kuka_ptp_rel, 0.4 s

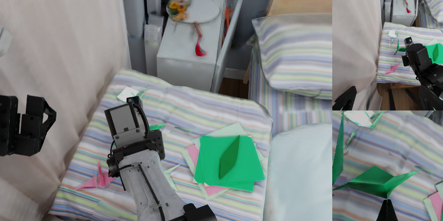R joints 30 110 70 -17 17 8, 425 50 54, 59 1 -81, 24 -96 16, 2. L joints 14 78 113 -87 9 11, 280 182 375, 63 0 -78, 0 -100 0, 93. Camera 103 -55 701, 55 9 -83, 17 -99 0

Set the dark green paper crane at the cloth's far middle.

R: PTP_REL {A1 -0.57, A2 -0.05, A3 -0.05, A4 0.38, A5 -0.14, A6 -0.08}
R: GRIP(0.0)
L: GRIP(94.5)
